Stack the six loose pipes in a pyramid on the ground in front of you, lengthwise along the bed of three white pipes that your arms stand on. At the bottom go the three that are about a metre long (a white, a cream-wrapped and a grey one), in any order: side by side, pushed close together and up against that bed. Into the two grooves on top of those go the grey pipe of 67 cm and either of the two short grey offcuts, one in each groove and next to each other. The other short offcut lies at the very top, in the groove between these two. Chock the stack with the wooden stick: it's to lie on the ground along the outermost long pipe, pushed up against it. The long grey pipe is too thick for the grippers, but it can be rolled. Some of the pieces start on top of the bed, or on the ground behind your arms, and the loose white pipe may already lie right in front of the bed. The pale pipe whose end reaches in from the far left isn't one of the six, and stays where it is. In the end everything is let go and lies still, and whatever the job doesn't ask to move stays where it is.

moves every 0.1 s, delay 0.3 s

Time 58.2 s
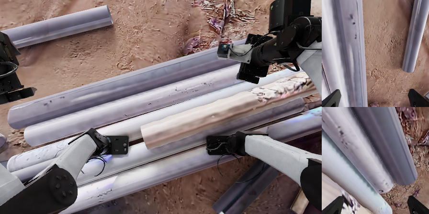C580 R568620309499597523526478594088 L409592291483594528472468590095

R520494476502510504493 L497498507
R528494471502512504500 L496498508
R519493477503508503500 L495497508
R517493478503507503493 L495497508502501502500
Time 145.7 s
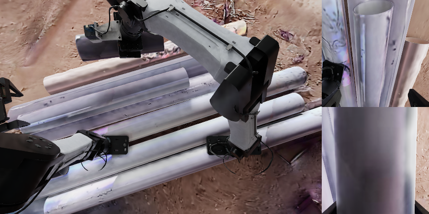C580 R466615327461590517489477597085 L393614269503600500466501594094

R479530480491492497490 L471506478500504502500
R485532480490493497490 L473506477500505502500
R491532482489495496490 L473506472500505503500
R490532485489496497490 L469506463500504503500
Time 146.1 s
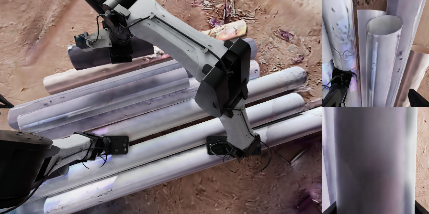C580 R456621324460591510479480596085 L386614259504600500465502594094

R492528487490497497490 L474506473500504503500
R495529484490497497490 L476507473500505503500
R496528484490498496490 L477508468499505503500
R496529485490498497490 L476509459499503503500
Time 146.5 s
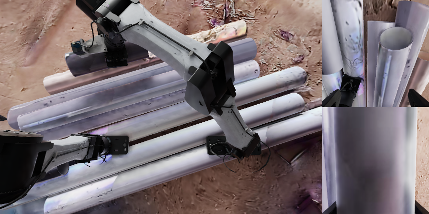C580 R452626322460592506475483595085 L381614249505600500466501594094

R497527486490499497490 L478508468499503503500
R499526486490499497490 L481509468499504504500
R499524488491499497490 L482509464499505504500
R499522488491499497490 L483511457499504503500
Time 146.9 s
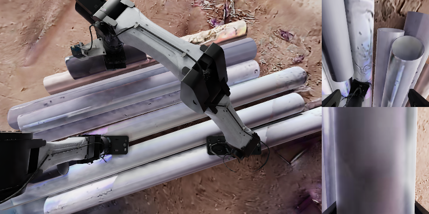C580 R450629321461592503473486595085 L379615239505600501466501594094

R499521488492499497490 L483511465499504503500
R502523487492499497490 L484510470498504503500
R505525486492499497490 L486508474498504504500
R506527486492499497490 L487508473498503503500
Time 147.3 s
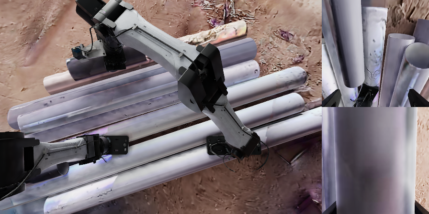C580 R449631321461592502473487595085 L378617229505600501466500594094

R507526486492499498490 L487509474498503503500
R505517488493500499490 L486509478498503503500
R503510490494500501490 L486508480498502503500
R502503492495500501490 L487507482498502503500
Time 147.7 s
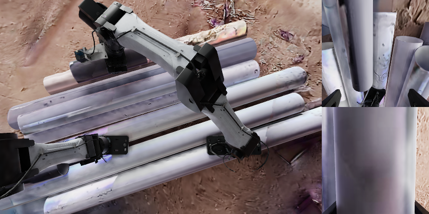C580 R450636320464593500473490596085 L377618222504600502468500595094

R502501492495500501490 L487507482498501503500
R502500492495500501490 L488508483498501503500
R502500492495500501490 L488508483498501503500
R503500491495500501490 L487507485498501502500
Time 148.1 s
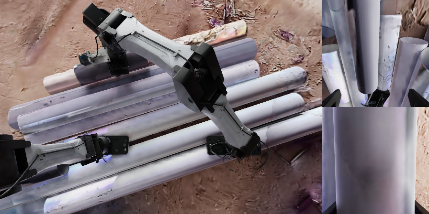C580 R451640319465594498472491596085 L377619218504600502469499595094

R503500491495500501490 L487507488498501502500
R503500491495500501490 L487507490498501502500
R503498491495500501490 L488507491498501502500
R503497491495500501490 L488506491498500502500
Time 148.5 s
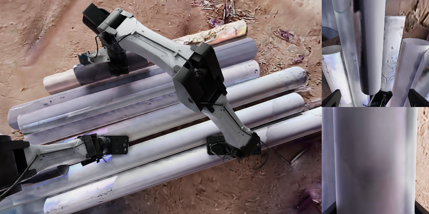C580 R451640319464593499472491596085 L377619216504600502469499595094

R503498491495500501490 L488507491498500502500
R504498491495500500490 L488506491498500502500
R504498491495500501490 L488506491498500502500
R504498490494500500490 L488506491498500502500
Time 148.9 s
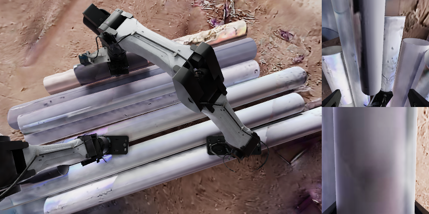C580 R451640319464593499472491596085 L377619216504600502469499595094

R504498490494500500490 L488506491498500502500
R504497490495500500490 L488507491498500502500
R504497491495500501490 L490506492498500502500
R504497490495500501490 L493503494
R504497490495500500490 L495501496
R503496491495500501490 L496501496
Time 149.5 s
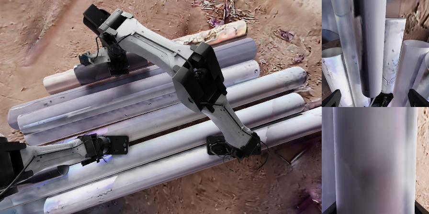C580 R451641319464593499472491596085 L376620215504600502469500595094

R503495491495500501490 L496501496
R503495491495500501490 L496501496
R503495491495500501490 L496501496
R503495491495500501490 L496501496
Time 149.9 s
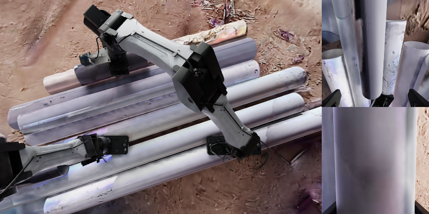C580 R451641319464593499472491596085 L375620214503600501470500595094

R503495491495500501490 L497501497
R503496492495500500490 L498502498
R504497493496500500490
R503499495497500499490
R502500497
R502500497
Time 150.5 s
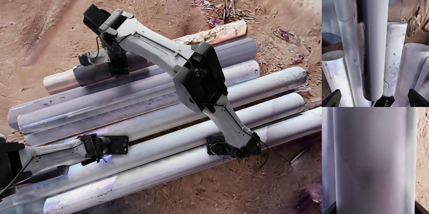C580 R451640318463593496472493596085 L374620213502600500469500595094

R502500498
hold
hold
hold
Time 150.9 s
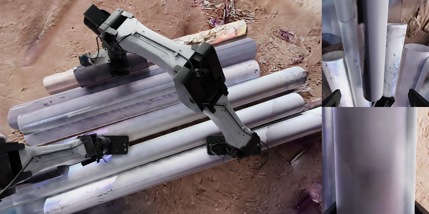C580 R451640317463593495472494596085 L374620213502600500470500595094

hold
hold
hold
hold
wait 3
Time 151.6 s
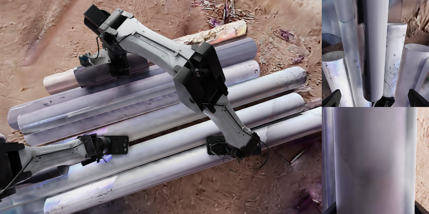C580 R451640317464593494472495596085 L374620213502600500470500595094

R500503500 L500508499500500498500
R500506500 L499516498501500497500
R500510500 L498530495502500494500
R499513500 L496538493502499493500
R498511501 L496530494501500496500
R497511502 L497527496500500499500
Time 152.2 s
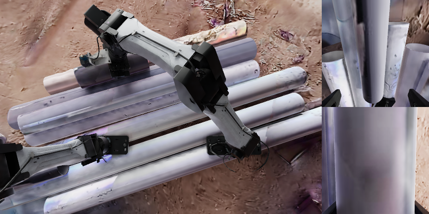C580 R452640316464593494472496596085 L374623213504600501469501595094

R497512503 L497526498
R498514502 L498529499
R499515502 L498531499
R500514501 L497525498
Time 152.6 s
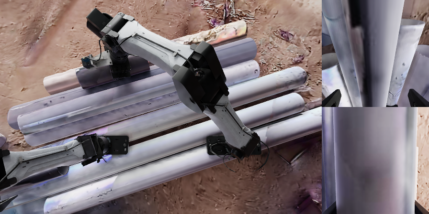C580 R452643316464593494472496596085 L374634212511599503469501595094

R501513501 L496519498
R501513501500500499514 L495512497
R501513501500500499511 L496509498
R501513501500500499509 L497505499
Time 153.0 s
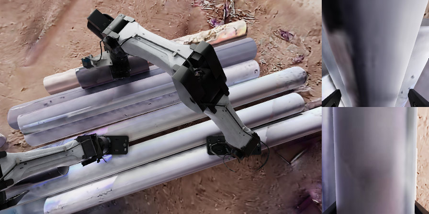C580 R451643316463593494472495596085 L376644212511599503469500595094

R502514500 L499503500
R505511500
R507508500499500497500
R510498500499500497500 L502501501501500499460
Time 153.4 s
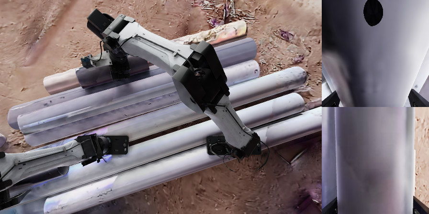C580 R450643317461592495472494596094 L374646212509600502469501595094

R513490499499500496500 L502501501501500498460
R517479501499500496500 L502501501501500498479
R519471504500500496500 L501501502501500499485
R517477506500500497500 L501501501501500499485
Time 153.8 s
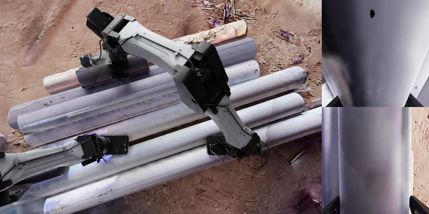C580 R450641316460592495472493596094 L374647211509600502469501595073

R522480511501499497500 L501497501501500499485
R527484515501498497500 L501494502
R526490515501498496500 L501493501
R530492520502498497500 L500484503
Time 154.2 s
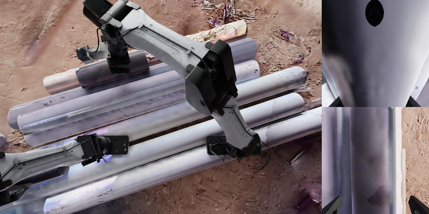C580 R454629317459591496473492596094 L374647211509600502469501595070

R532493522503498498500 L500474504
R535494524504498498500 L499467505
R538497525504498498500 L496458507
R539502525503497498500 L496450510
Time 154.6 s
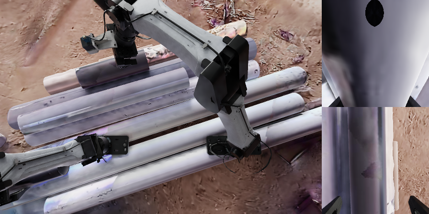C580 R461622322458591498474490596094 L375646211510599502469501595070

R538504524503496498500 L497445512
R537505525503496498500 L500445518
R537504525503496498500 L503448522
R536503524502496498500 L506452526
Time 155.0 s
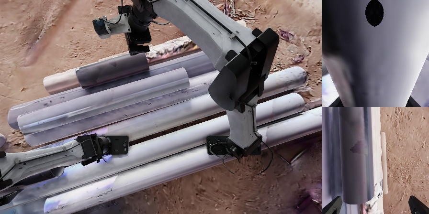C580 R472614331455589504476483596094 L374638212512599503470501595070

R537502523502496498500 L509460533
R536500524503496498500 L511466539
R535496525504496499500 L513471544501497502490
R530494523504496500500 L517475545501497502490
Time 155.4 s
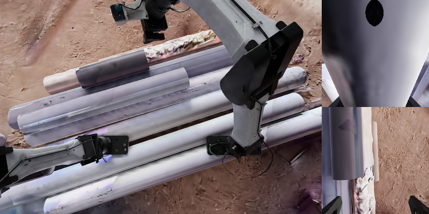C580 R482611338454588508476478595094 L373628217511599502471501596070

R527496520503496500500 L522480545501496501490
R525499518502497499500 L525483545501496501490
R517506511500497498500 L519485532502495501490
R512512508498497497500 L520486530502495501490
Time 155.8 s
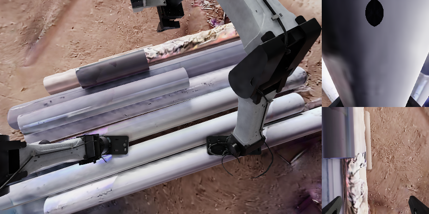C580 R494606347452587513476473593094 L376621230510599500473503596070

R509517506497497497500 L521487532502495501490
R509517507497497497500 L526487539501496501490
R509522507496498496500 L521487531501496502490
R507525506496499496500 L523487528501495502490
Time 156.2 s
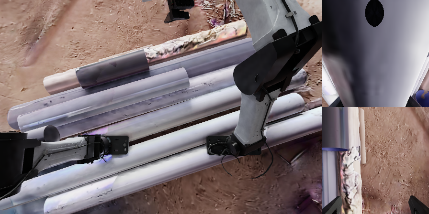C580 R499601351450585517476468592094 L381619241511599501472502596070

R504528505495499496500 L525489529501494501490
R503529504494499496500 L530489536501496501490
R503529504494499496500 L524489527502496501490
R503529504495499496500 L527490523502494501490
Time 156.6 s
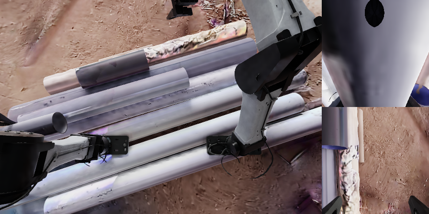C580 R501599352449584518475466591094 L387618251510599501473502596070

R503529505495499496500 L531490523502494501490
R503529505495499496500 L538490529501496500490
R503529505495499496500 L529490521502496500490
R503529505495499496500 L528492520502494500490
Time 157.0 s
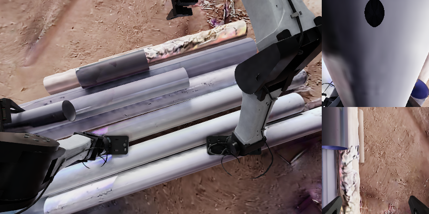C580 R501599351449584518475466591094 L394617260510599501473502596070

R503529505495499496500 L530494522501493500490
R503529505495499496500 L536494529501495500490
R502525504495500496500 L536494532502495501490
R502515501497500497500 L534495531502493500490
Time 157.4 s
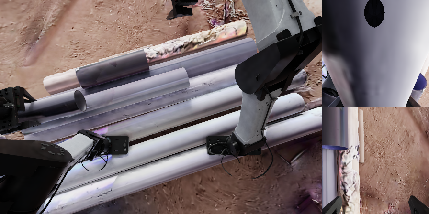C580 R501599351449585517475466591094 L403616268510599501474502597070

R502506500 L532496532503492500490
R502502500 L533496530503492500490
R502502500 L535497529503492500490
R502502499 L537498528502492500490
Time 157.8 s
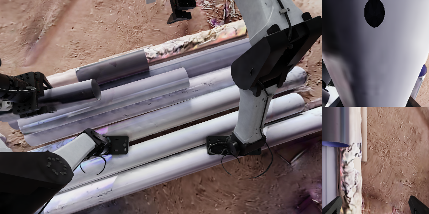C580 R501605353451586513474471592094 L414616279510600500477503597070

R502502500 L538500526502492499490
R501502500 L538501525501492499490
R502502500 L538501525502492499490
R502502500 L526499517502493499490
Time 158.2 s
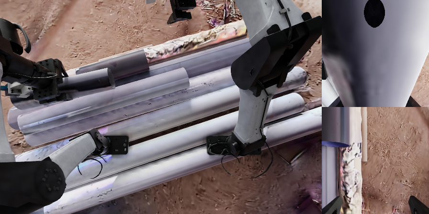C580 R501605353451586513473471592094 L426616288509600501477501597070

R501502500 L527498516503493499490
R502502500 L530498517503493500490
R502502500 L537500519502495500490
R502502500 L527498516502495500490
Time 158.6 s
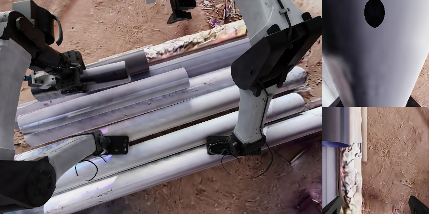C580 R501605353451586513473471592094 L437618294509600501476502597070

R501502500 L521499515503494500490
R501502500 L518498513504494500490
R501502500 L520499513504496500490
R501502500 L517499510503496500490
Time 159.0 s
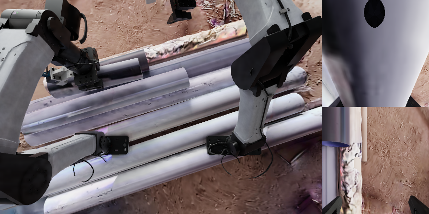C580 R501605352451586513473471592094 L447621298509600499475503597070

R501502500 L510501507503496500490
R501502500 L505503504502497500490
R501502500 L502505502
R501502500 L502506501
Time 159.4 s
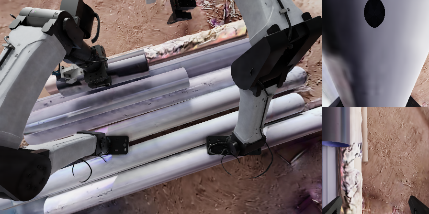C580 R501605352451586513473471592094 L452623301509600501473501596070

R501502501 L502504501
R501502500 L502504501
R501502500 L502504500
R501502500 L502502500
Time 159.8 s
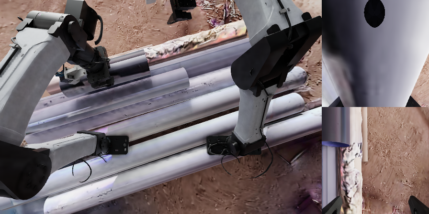C580 R501605352451586513473471592094 L453625301509600501472502596070

R501502500 L502499500
R501502500 L502497501
L502497500
L502497499
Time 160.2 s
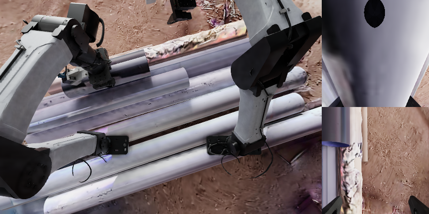C580 R501605352451586513473471592094 L453628301509600501472501596070

L502497499
L502497498
L502497498
L502497498
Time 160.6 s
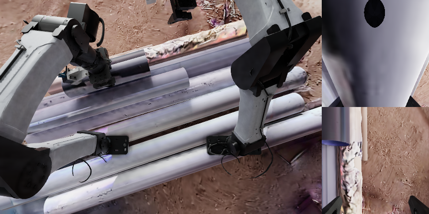C580 R502606353452587513473471592094 L453628302509600502472501596070

L502497498
L501497499
L501497499
L500497499
L500497499
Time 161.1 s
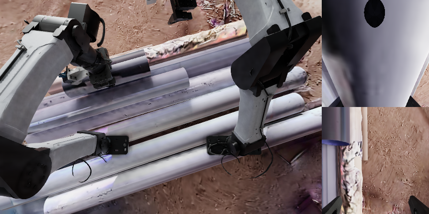C580 R502606352452587513473471592094 L453628302509600502472501596070

L500501500
L500505500
L501509499
L501511500
L501511502
L501510503
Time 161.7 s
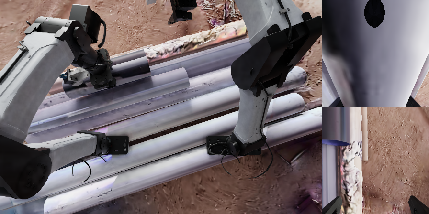C580 R502606352453587513473471592094 L453629301509600501471501596070

L500506504
L501503504
L501503503502500499514
L501503504502500499514
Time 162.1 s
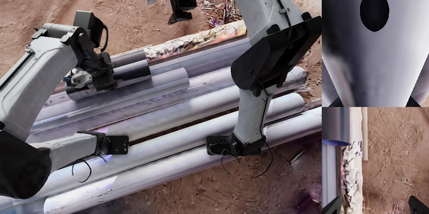C580 R502606352453587513473471592094 L453632300509600501471502596070

L501502503502500500512
hold
hold
hold
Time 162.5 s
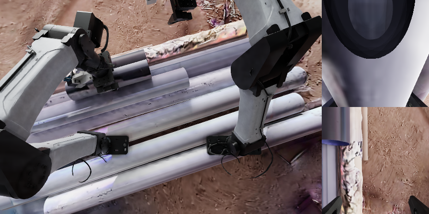C580 R502606352453587513473471592094 L453633301509600502471500596083

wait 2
L499496499
L499492499
L498479499
L498467500
L493451503
L489443502503500500500
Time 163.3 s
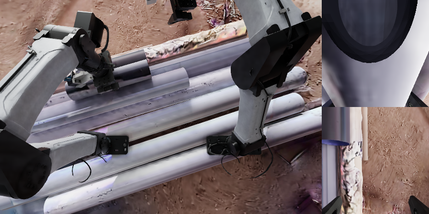C580 R502606352453587513473471592094 L454633301509600502471500596083

L476443502504500502500
L466446502505501503500
L455451506507502505508
L449454510508503506508
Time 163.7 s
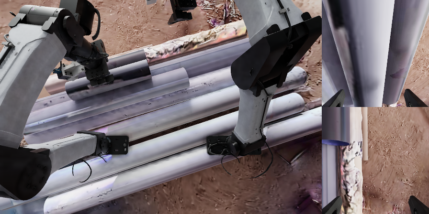C580 R502606352453587513473471592094 L452619304509599507470496595083

L450460511508504506507
L454465513508506506500
L467477510505506505500
L477484508504506503500
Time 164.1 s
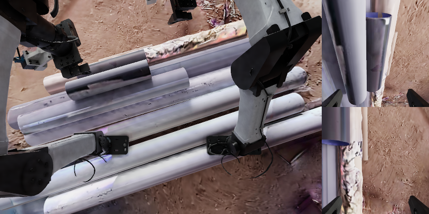C580 R502606352453587513473471592094 L438604308505599517466486593091

L489491504502506502500
L494494503501504501500
L498495503501503500500
L498495504
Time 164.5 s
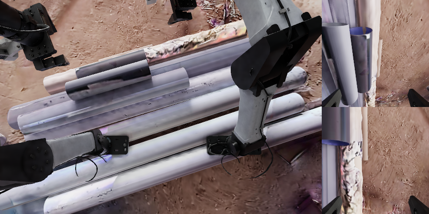C580 R502606352453587513473471592094 L427597312501597523468479592094

L498495504
L498495504
L498496504
L498496504
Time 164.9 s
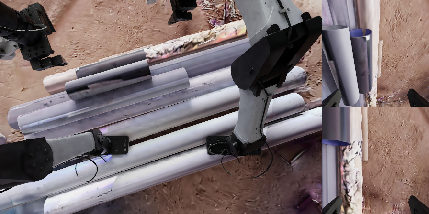C580 R502606352453587513473471592094 L426596311501598522470479593094

L498496504
L498496504
L498496504
L499496504
L500497503
L500498502
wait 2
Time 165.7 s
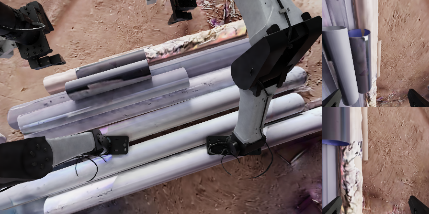C580 R502606352453587513473471592094 L426596312501597523471478593094

hold
hold
hold
hold
